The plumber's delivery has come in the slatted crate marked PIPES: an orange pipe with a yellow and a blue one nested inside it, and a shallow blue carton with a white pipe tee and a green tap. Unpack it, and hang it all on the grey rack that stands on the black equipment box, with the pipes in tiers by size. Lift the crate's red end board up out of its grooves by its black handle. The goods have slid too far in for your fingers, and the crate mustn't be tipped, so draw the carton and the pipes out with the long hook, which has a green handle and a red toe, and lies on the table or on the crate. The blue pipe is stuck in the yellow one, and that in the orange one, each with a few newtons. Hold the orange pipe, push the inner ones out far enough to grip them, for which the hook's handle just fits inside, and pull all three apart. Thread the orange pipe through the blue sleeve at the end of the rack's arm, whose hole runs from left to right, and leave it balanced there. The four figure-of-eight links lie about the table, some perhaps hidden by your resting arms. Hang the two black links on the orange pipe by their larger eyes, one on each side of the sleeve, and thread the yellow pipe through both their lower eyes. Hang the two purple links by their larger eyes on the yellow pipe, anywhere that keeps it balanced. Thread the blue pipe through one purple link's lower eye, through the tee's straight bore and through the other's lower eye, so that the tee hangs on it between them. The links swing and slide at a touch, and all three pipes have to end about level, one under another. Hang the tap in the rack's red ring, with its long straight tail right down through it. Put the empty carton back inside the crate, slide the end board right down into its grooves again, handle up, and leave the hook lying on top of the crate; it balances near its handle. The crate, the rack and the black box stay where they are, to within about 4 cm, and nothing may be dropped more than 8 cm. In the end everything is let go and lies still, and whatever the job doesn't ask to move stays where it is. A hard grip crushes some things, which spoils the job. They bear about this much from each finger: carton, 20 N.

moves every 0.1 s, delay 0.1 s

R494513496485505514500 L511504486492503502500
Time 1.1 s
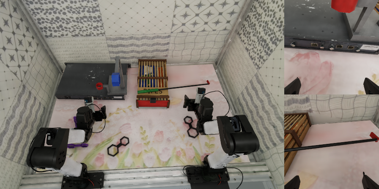C555 R570708391495531595600504504091 L430716380505548587599490500092

R488526491469509528500 L521507473484506503500
R480513498463514539489 L537494464483510504500
R476498503462517545489 L545480463484512505500
R475496503463519543471 L550472464486513505493
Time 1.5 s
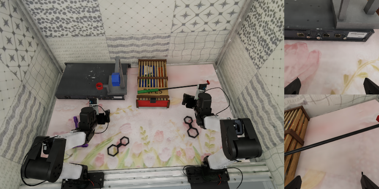C555 R567708394493548587596526494084 L440715373512557581599491491092

R476500498464519539477 L550471465487513506493
R475510494460523537469 L549476463487513508482
R474517492455526537480 L548479463487513509485
R473517493453531536487 L549479463489513510476
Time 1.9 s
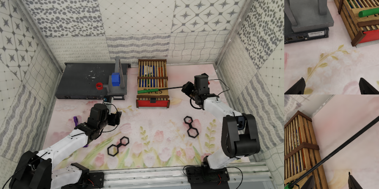C555 R560700401486567573577554466046 L462703364526564572596493472075

R473515492451534534500 L549478465490513510484
R473514495452535530500 L551479466492514511484
R473513497453536526500 L551482467492514512492
R476511502462529520500 L553482467494514512494
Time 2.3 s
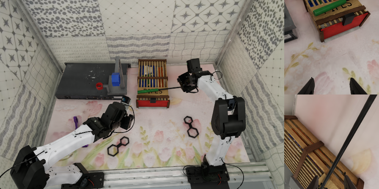C555 R553701409479585549543553426039 L483694354535572560588496453050

R479508507470523515500 L555479468495515511500
R486507497478515509500 L550480473497513509500
R493507489484509505500 L543482477497511508500
R497507480487504502500 L522491487498505506500
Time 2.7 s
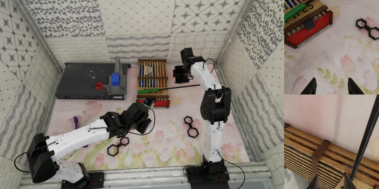C555 R548702418475590535518540410039 L505686344541577549577500436047

R498505483491502501500 L506498495499501505500
R497503488493501501500 L495502499499498504500
R498503490495501500500 L495501502500498503500
R498502492496500500500 L497499503
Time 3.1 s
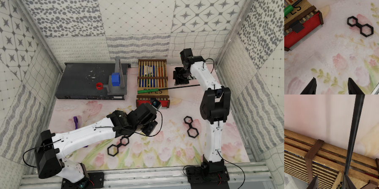C555 R548703415475592530515534407039 L509685341540579546574502432047

R498502495 L498498503
R499501497 L499498503
L500498503
L500499502
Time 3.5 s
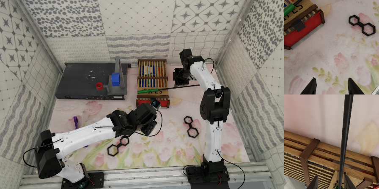C555 R547704413475593527515531406039 L509685341539579547574503433047

hold
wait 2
R498506491492499499500
R497510483486498499500
R497511481485498499500
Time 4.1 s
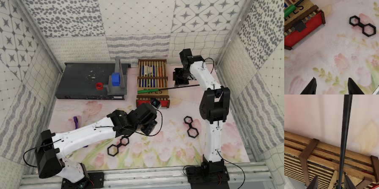C555 R547704413475594524516528405038 L509685341539579547574503433047

R495516482484497499494
R494516486485497499494
R495513491488497499500
R497513491492497499500
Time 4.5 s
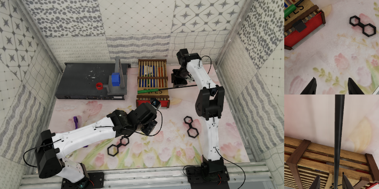C555 R545708412476596514517518403033 L509685341539579547575503433047

R500511492495498499500
R500509496
R500511498
R501513497
R501515497
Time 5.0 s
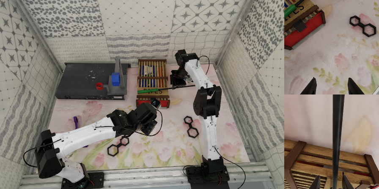C555 R544711411476597510518514403033 L509685341539579547575503433046

R501515496
R501512496
R501507497
R500502499
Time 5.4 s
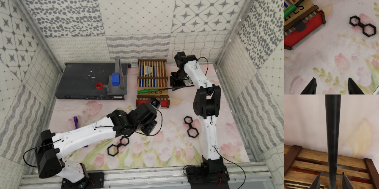C555 R544714410477597508518513402033 L509685341539579547575503433046

R501502498
R501501498
R501501498
R501501497
R500501497
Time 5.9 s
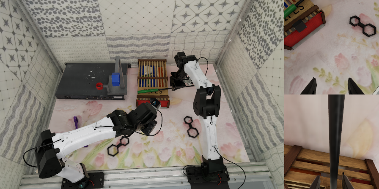C555 R544715410477597508519513403033 L509685341539579547575503433046

hold
R500496501
R500495501
R500495501
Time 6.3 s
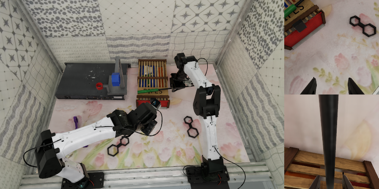C555 R544716410477597507520511403033 L509685341539579547575503433046

R500495501
R500495501
R500495501
R500495501
R500495501
R500495501
R500496501
R500497501
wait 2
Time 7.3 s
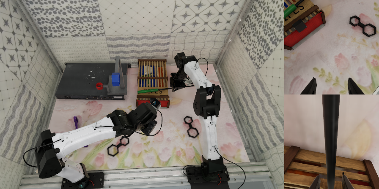C555 R544715410477597508520512403033 L509685341539579547575503433046

hold
hold
R500501499499500500467
R500501499499500500467
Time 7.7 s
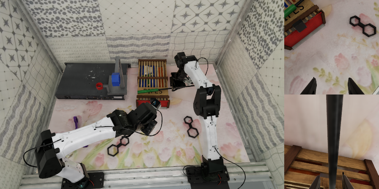C555 R544714410477597508520513403024 L509685341539579547575503433046

R500501499499500500486
R500502499499500500493
R500502500500500500493
R500502500500500500493
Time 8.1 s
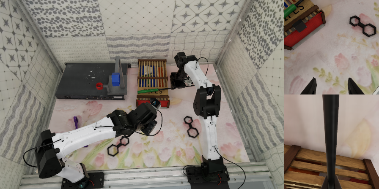C555 R544714410477597508520513403008 L509685341539579547575503433046

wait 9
R500493496499500500493
R501486492498500500493
R500477488
R500469485499500500493
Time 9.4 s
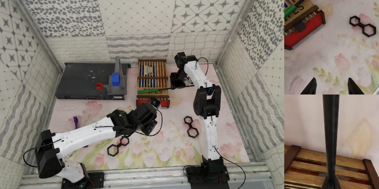C555 R544714409477597507520512403008 L509685341539579547575503433046

R498461483
R497456481503500500493
R498465484
R499479488
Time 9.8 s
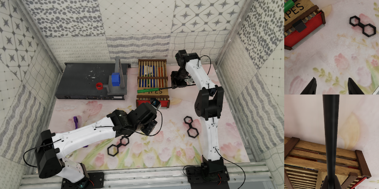C555 R544704405476597509521514403008 L509685341539579547575503433046

R501493492
R501501494497502500493
R501501495497501500493
R501500496
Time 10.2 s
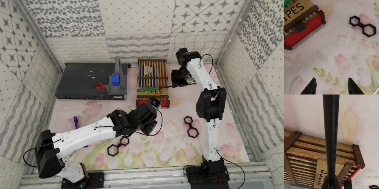C555 R544702404476597509521514403008 L509685341539579547575503433046

R501498497
R501498499
R500498501
R500498502
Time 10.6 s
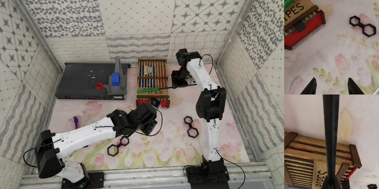C555 R544702403477597507520512403008 L509685341539579547575503433046

R500498502
hold
hold
hold
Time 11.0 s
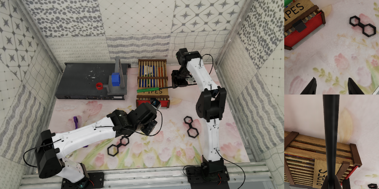C555 R544701403476597508520513403008 L509685341539579547575503433046

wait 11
R496500488501494500493
R492498476501487499493
R487496455500478499493
R480486445502472499493
R475482443503468499493
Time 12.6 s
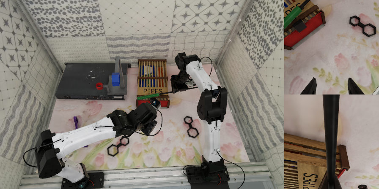C555 R542704391478598499534507406008 L509685341539579547575503433046

R474484447503467500493
R475492452501468499493
R477498453499469499493
R480499459498473498493
